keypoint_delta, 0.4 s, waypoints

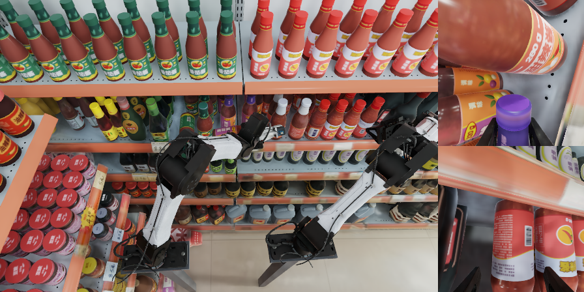R 568 785 590, -30 63 72, -91 4 -41, 67. L 128 815 606, 30 60 75, 20 73 -66, 34. Camera 881, -2 84 55, 100 2 0

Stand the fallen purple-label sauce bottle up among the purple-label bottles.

R499500499498500500506501504 L501485500509461527519511481
